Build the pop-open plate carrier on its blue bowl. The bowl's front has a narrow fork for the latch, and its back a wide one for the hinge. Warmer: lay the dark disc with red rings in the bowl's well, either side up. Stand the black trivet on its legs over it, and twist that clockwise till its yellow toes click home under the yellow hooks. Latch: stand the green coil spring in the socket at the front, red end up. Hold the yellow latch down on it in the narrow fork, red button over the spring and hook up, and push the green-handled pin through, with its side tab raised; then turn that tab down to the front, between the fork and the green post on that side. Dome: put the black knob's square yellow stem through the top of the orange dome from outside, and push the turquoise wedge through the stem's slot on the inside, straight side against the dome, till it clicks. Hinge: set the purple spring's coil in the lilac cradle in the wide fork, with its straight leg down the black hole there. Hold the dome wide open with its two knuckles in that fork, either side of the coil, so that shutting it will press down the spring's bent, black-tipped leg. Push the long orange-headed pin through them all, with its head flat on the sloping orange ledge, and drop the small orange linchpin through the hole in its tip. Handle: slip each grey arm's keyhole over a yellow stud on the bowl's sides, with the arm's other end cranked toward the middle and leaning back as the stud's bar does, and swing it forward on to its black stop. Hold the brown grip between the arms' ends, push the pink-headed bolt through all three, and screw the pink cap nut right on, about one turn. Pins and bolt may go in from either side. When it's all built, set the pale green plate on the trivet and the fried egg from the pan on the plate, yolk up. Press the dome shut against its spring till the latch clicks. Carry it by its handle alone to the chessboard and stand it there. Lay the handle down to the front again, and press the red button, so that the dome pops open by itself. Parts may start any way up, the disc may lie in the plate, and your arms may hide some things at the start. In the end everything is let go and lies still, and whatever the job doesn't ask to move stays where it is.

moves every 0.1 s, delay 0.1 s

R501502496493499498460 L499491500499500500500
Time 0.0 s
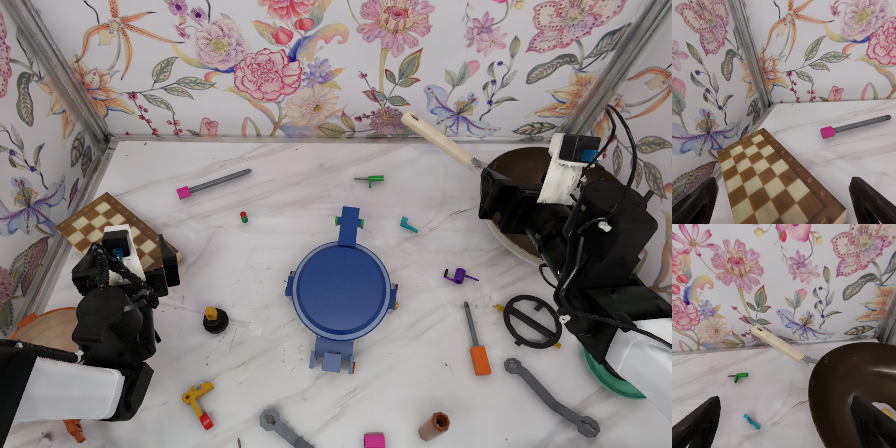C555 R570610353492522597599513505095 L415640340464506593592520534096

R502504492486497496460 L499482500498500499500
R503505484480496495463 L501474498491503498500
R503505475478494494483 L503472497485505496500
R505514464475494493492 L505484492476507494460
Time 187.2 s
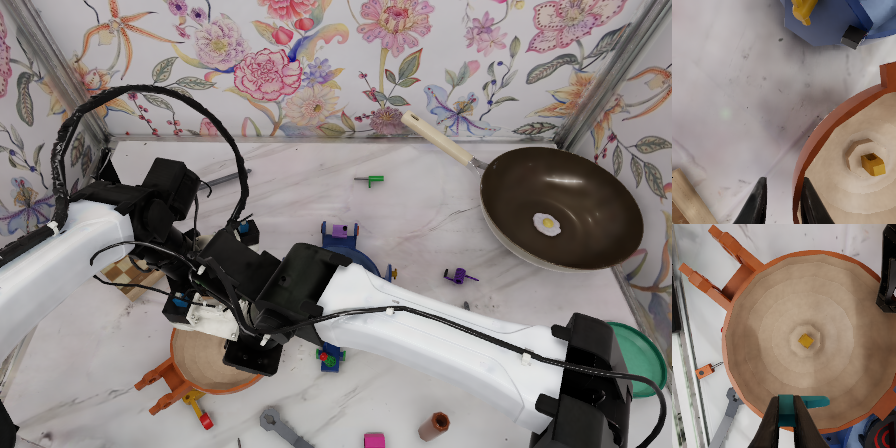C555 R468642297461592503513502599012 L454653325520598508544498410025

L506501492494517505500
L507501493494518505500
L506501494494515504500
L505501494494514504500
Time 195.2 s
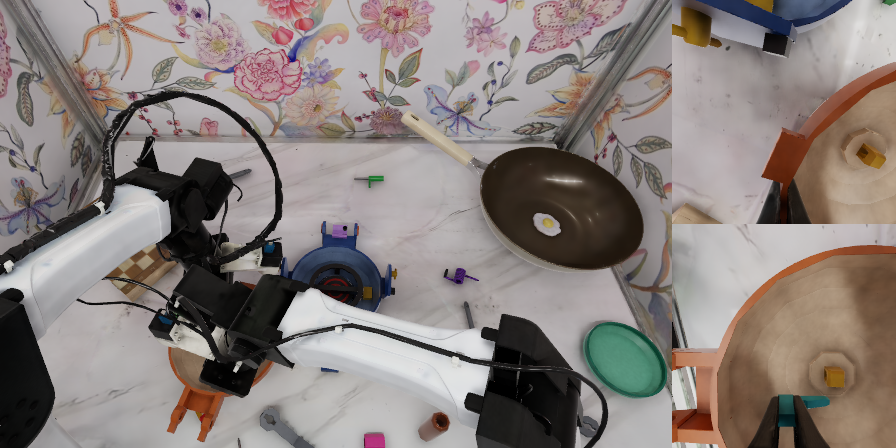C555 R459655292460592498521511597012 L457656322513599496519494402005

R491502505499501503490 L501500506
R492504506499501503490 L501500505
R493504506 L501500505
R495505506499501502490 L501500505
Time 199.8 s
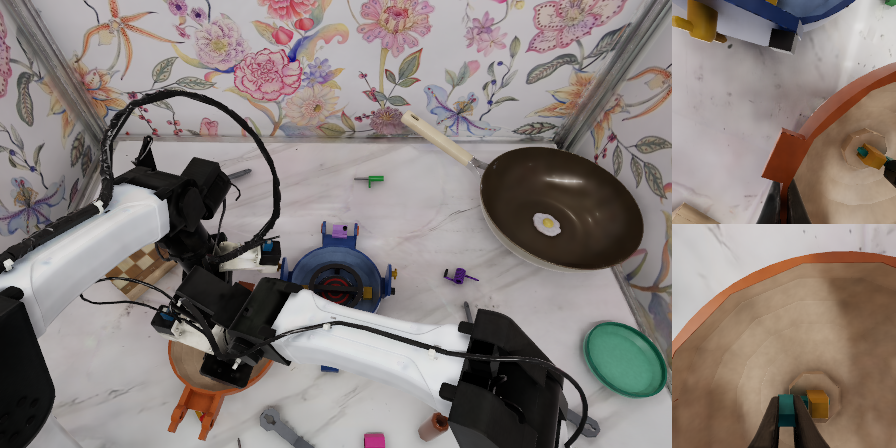C555 R457659298459591505522504598012 L457656323514599496520493402005

L502500504
L501500504
L502500504
R500499499499500500514 L502500504
R500499499499500500505 L501500504
L501500504
R500499499499500500495 L502500504
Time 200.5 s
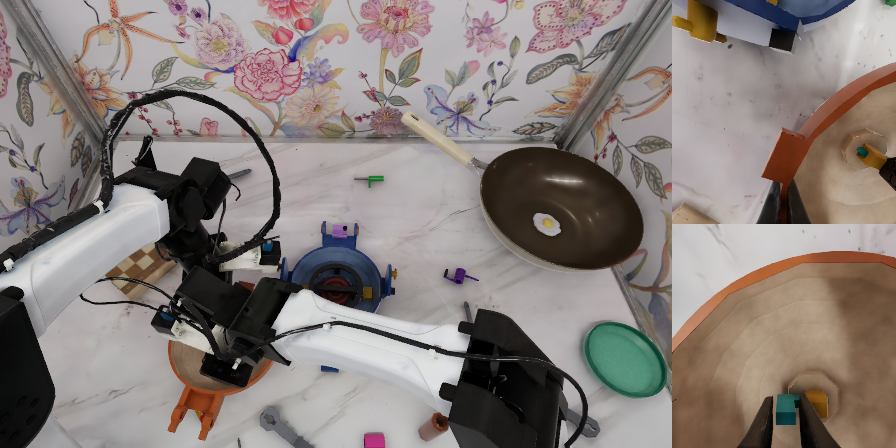C555 R457659298459591506522503598019 L457656323514599496520493402005

L502500504
L501500504
L502500504
L502500504
L502500504
R501498498501500499500 L501500504
R502497498502500498500 L502500504
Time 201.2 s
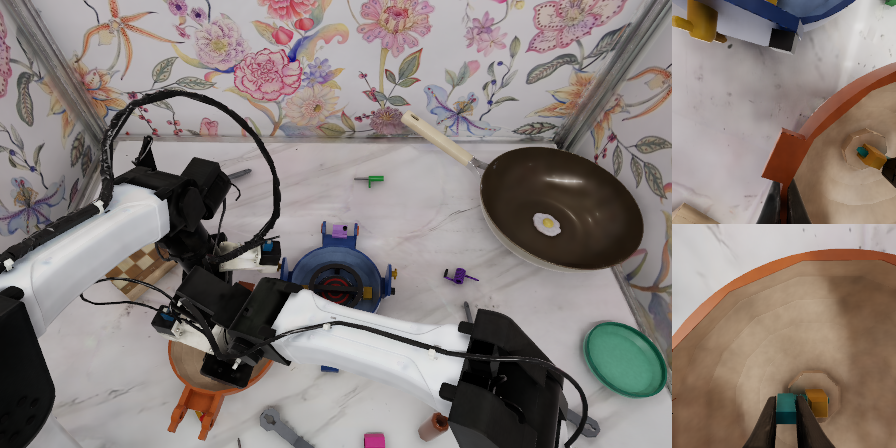C555 R457659298460591506522504598016 L457656323514599496520493402005

R501494499503500498500 L502500504
R500491501503500499500 L501500504
R497490502504500501500 L501500504
R497491502504500501500 L502500504
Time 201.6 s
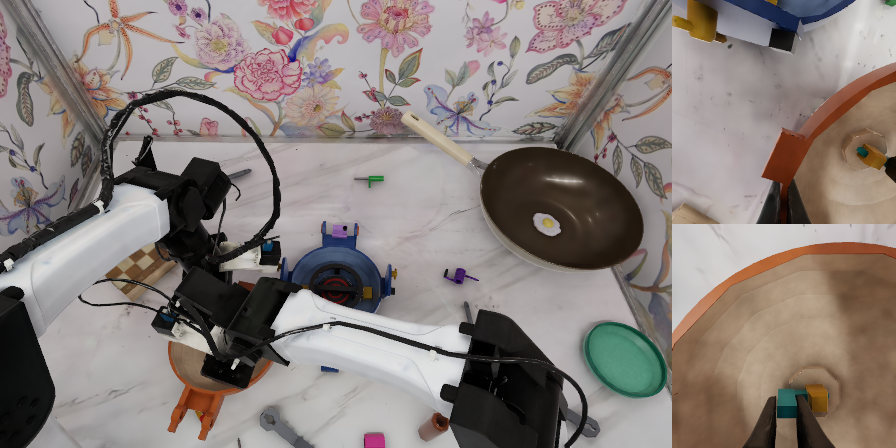C555 R458659298461592506522503598016 L457656323514599496520493402005

R498493502504499501534 L501500504
R498493501504499501534 L502500504
R499493506504499501518 L502500504
R504497511503500500500 L501501504
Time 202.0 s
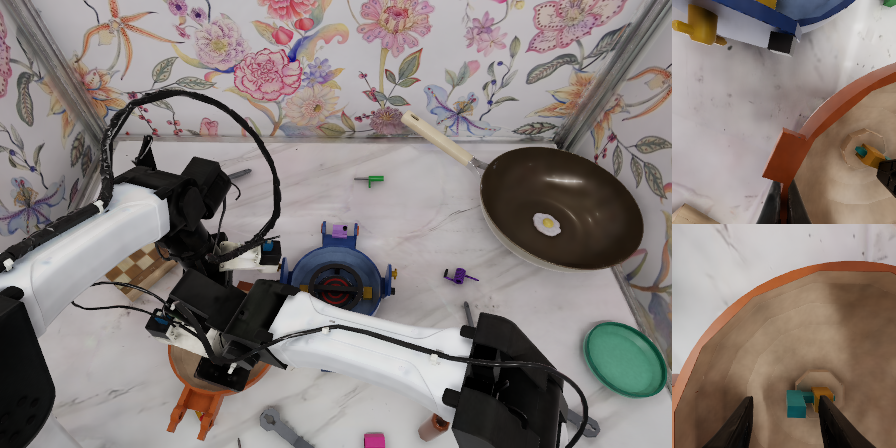C555 R456658296460591506520502598049 L457656323514599496519493402005

R503497514 L501500504
R503497516 L501500504
R501498514503501501500 L501500504
R498500511502501502500 L501500504
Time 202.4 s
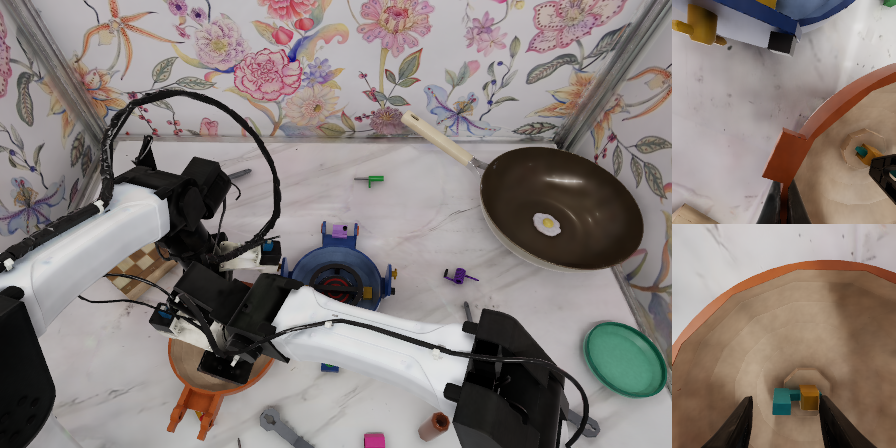C555 R457657300460591508521501598049 L457656323514599496519493402005

R498504507 L501500504
R498507506 L501500504
R500509505 L501500504
R503512504501501499500 L501500504
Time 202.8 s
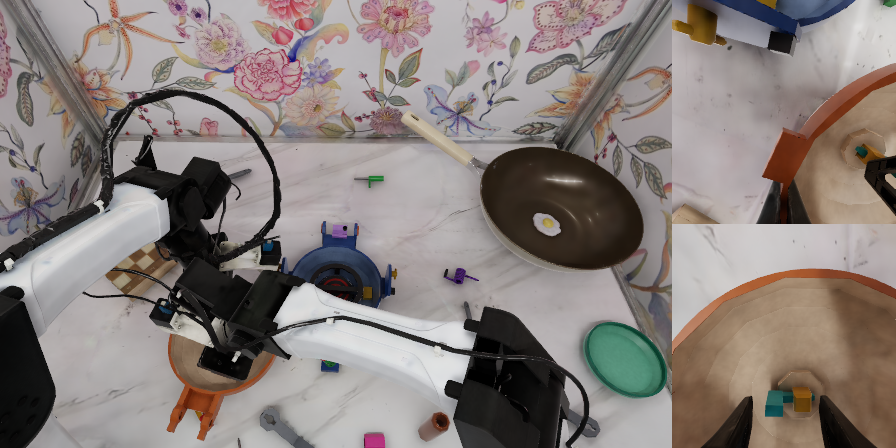C555 R457657300459591508521501598049 L457656323514599496519493402005

R503510503 L501500504
R502507504 L501500504
R502507504 L501500504
R502507504 L501500504
R501506504 L501500504
R501506505 L501500504
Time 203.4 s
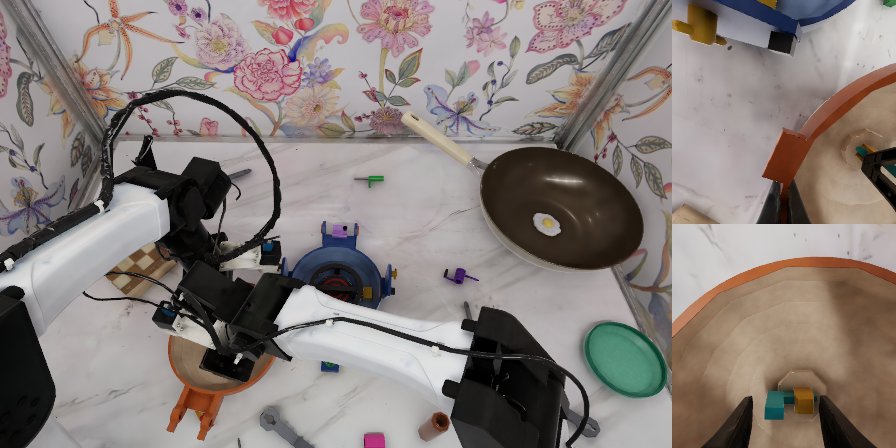C555 R457658300459591508521501598049 L457656323514599496519493402005

R501505504 L501500504
R501505504 L501500504
R501504503 L501500504
R501503502 L501500504
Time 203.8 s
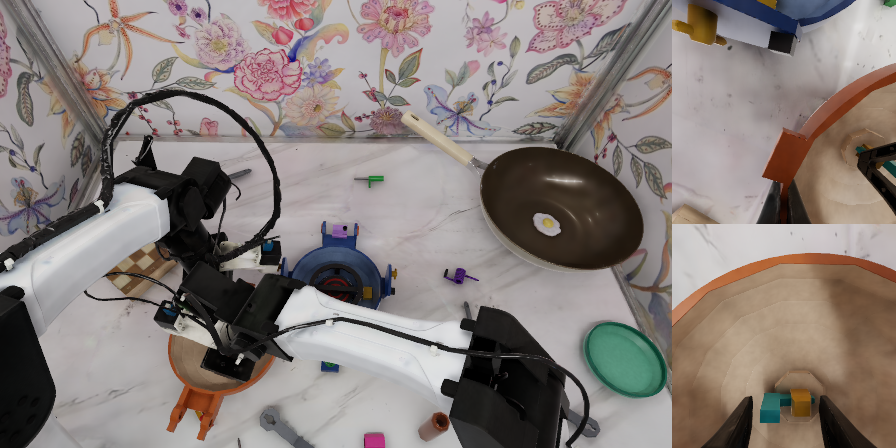C555 R458659301459591509522500598049 L457656323514599496519493402005

R501502500 L501500504
R501502500 L501500504
R500502499 L501500504
L501500504
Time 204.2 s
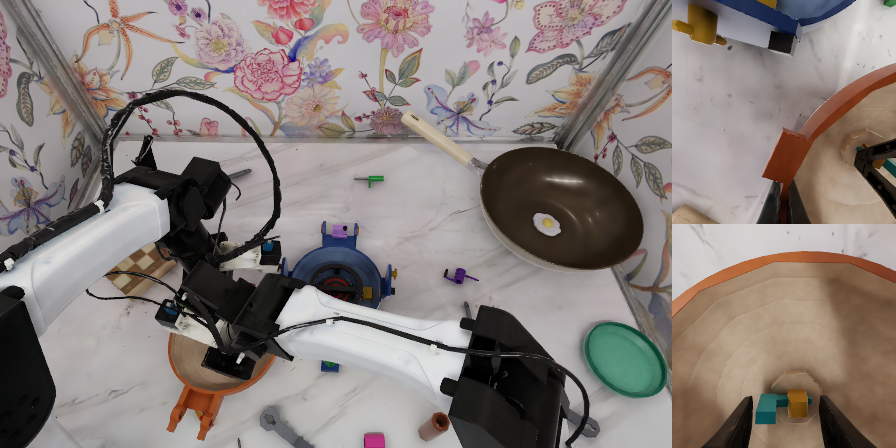C555 R458659301460591510522499598049 L457656323514599496519493402005

L501500504
L501500504
L501500504
L501500503
R500499500500499500460 L501500504
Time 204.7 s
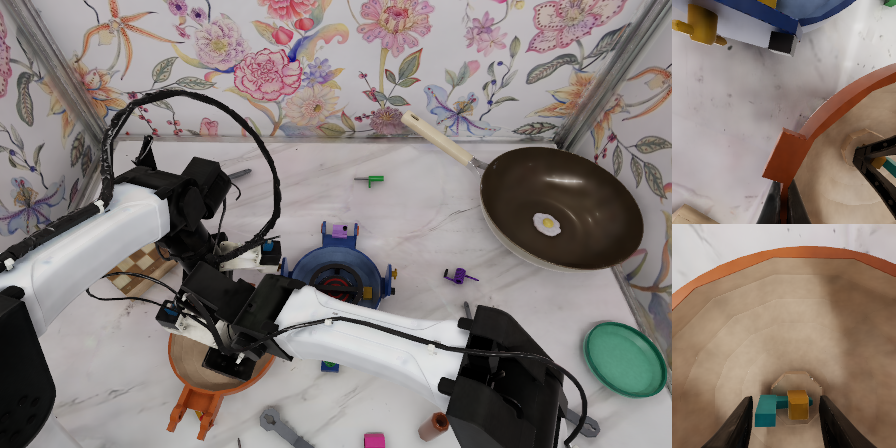C555 R458660301460591509522500598049 L457656323514599496519493402005

R500499500500499500460 L501500504
R500499499500499500469 L501500503
R500499497499499500475 L501500504
R500499497499499500475 L501500504
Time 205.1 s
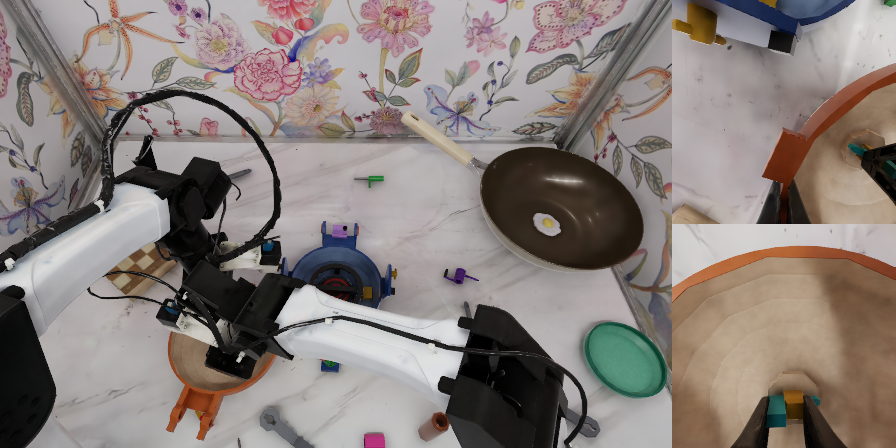C555 R458660302460591510522499598025 L457656323514599496519493402005

R500499498499499500475 L501500503
R500499498 L501500503
R500499498 L501500503
R500499498 L501500503
R500499498 L501500503
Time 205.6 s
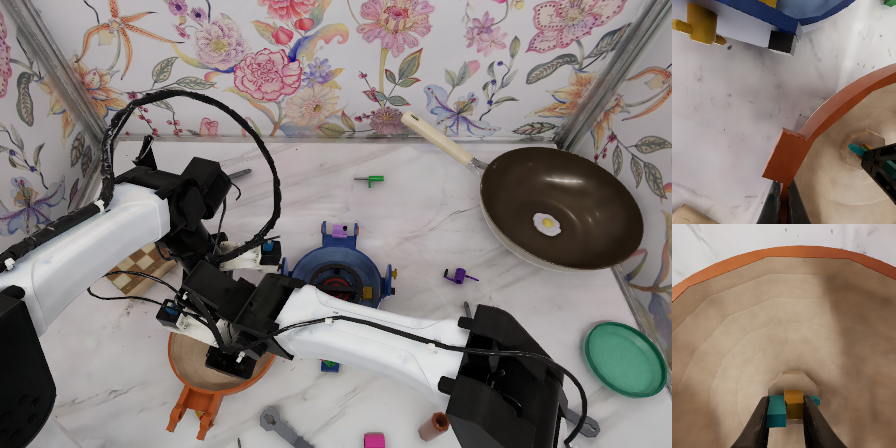C555 R458660302460591510522499598025 L457656323514599496519493402005

R500499498 L501500503
R500499498 L501500503
R500499498 L501500503
L501500503
L501500503
L501500503
L501500503
L501500503
L501500503
R500499500500500500514 L501500503
R500499500500500500512 L501500503
R500499500500500500511 L501500503
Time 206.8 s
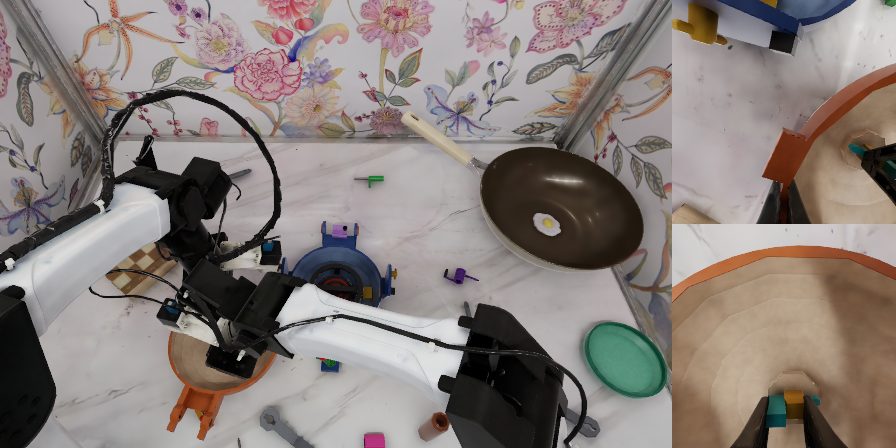C555 R458660301460591508521500598031 L457656323514599496520493402005

R498499503 L501500503
R497498505503501501500 L501500503
R497498505503501501500 L501500503
R496491503503501501500 L501500503
R495484501 L501500503
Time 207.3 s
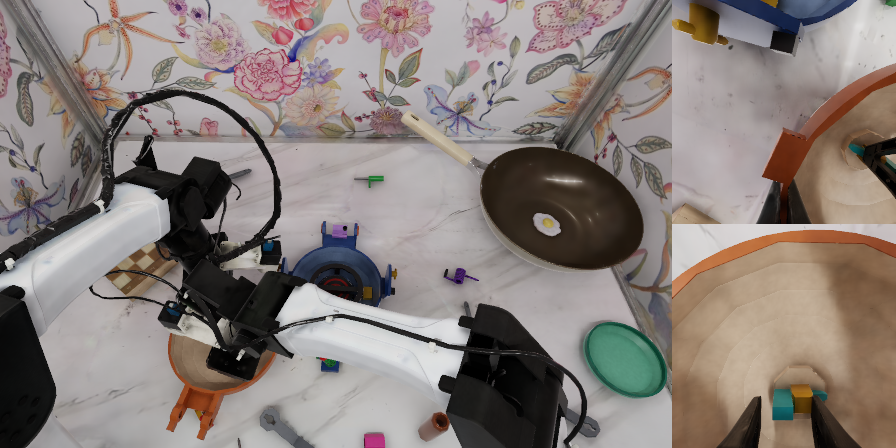C555 R459660301461592507521502598037 L457656323514599496520493402005

R498478496 L501500503
R502478492 L501500503
R510478486 L501500502
R513473484 L501500503
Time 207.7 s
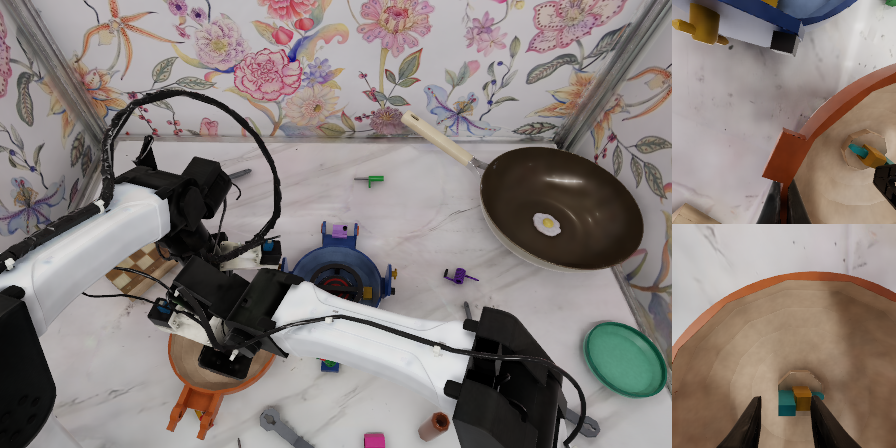C555 R457656300460591508520500598037 L457656323514599496520493402005

R517465482 L501500502
R521463481 L501500503
R530465482499502497500 L501500502
R537469484498503492500 L501500503
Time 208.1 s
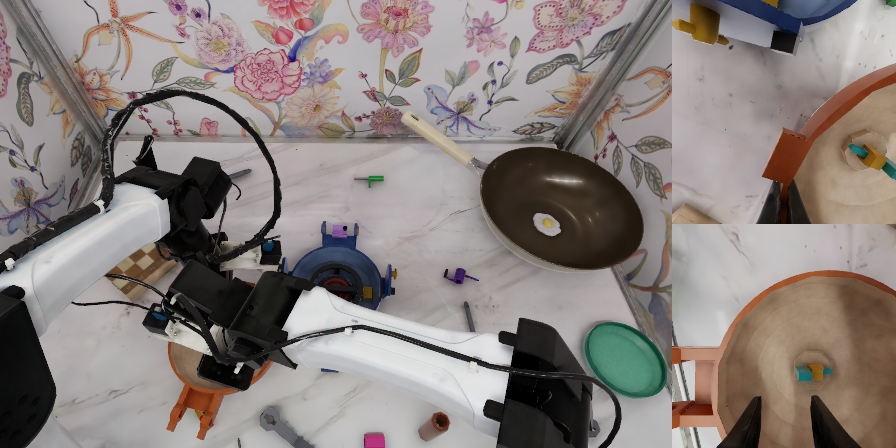C555 R461646294459591508519500598037 L457656323514599496520493402005

R536476487497504490500 L501500502
R541479496497504489500 L499495502
R545479505497505489500 L497489502502500499496
R551479511497505489500 L495484502503500499496
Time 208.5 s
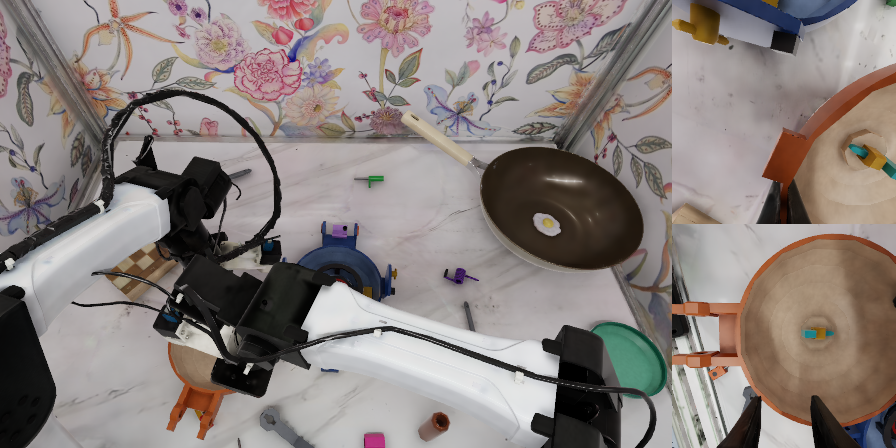C555 R469642291468594505521502598037 L457656323514599496520493402005

R542481512499504492500 L494484502503500499496
R543484514499502492509 L494479504508499498496
R543486514499501492509 L494475503512499497496
R546487518499501491505 L494470502516499497496
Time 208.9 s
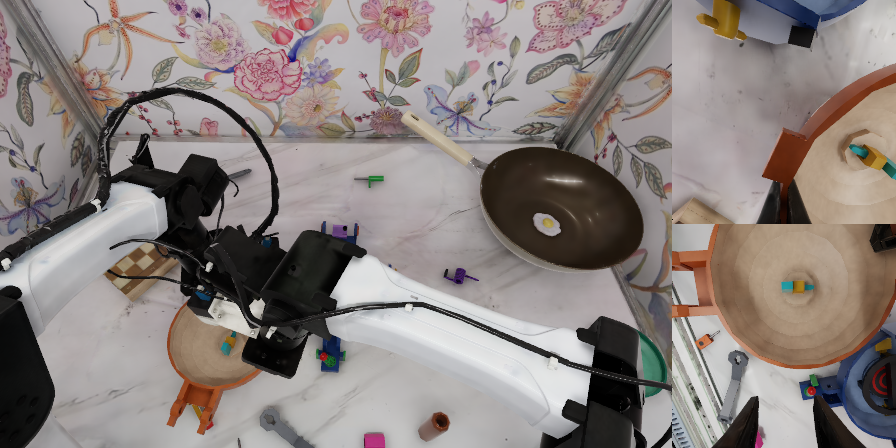C555 R480639296477597504526502597043 L456655325513599501520498402005

R537487514499500493500 L496474496511500496496
R537488514500500494500 L498473496510500496496
R539489515499499494500 L499473494509500494496
R545491519499499493500 L500469492511500494496
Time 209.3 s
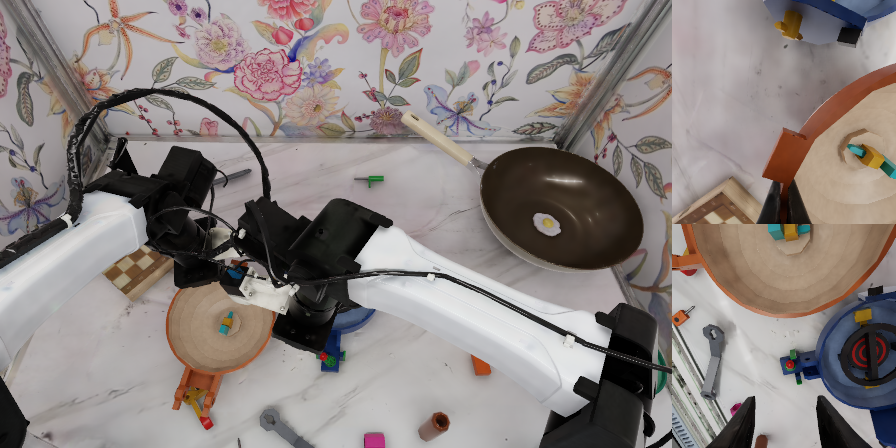C555 R491638303484599502528502596045 L454650331512597521522518404005

R537492515499500494500 L501472490508500494496
R537493515499499493500 L502469493508501493496
R537494515499498493500 L503469495509501493496
R541495519499499493500 L502467497511501493496
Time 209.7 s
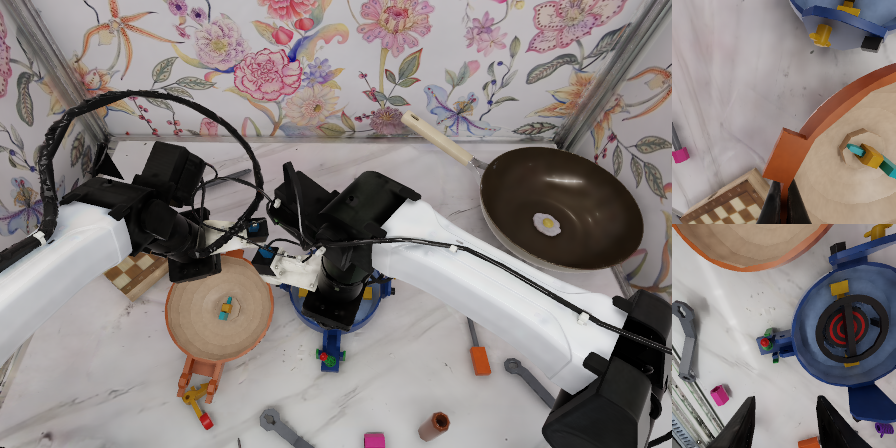C555 R500637310489599501529502596045 L453644335513593534523531408005

R535497515499500493500 L503471493508501493496
R536499515499499493500 L504468496509502493496
R536501516498498492500 L504467500510502493496
R540503520497498491500 L504463503513502493496
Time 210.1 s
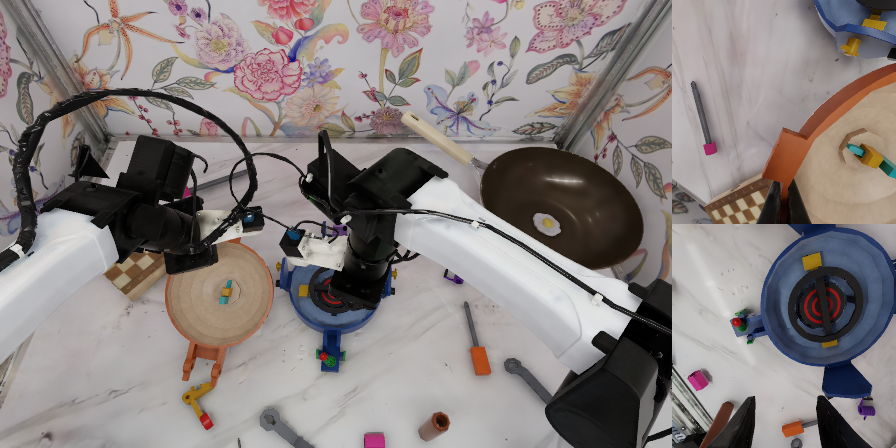C555 R509637316493600501531501595045 L453639338514589544525540412005

R534504516497499492500 L504467499510502493496
R534508516496499491500 L504465501512502493496
R535512515495499490500 L505464504513502493496
R539512519495499490500 L505460508515502493496
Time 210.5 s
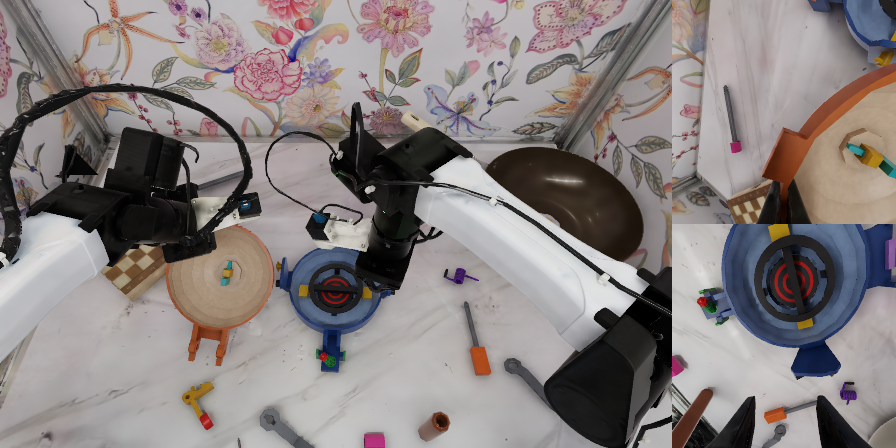C555 R518638324497600501533500595045 L452633343514582555526551418005

R534510514496499491500 L505464504512503493496
R534511514496499491500 L505461505514503493496
R535511514495499490500 L505458507515503493496
R538514519495499489500 L506453511518503493496
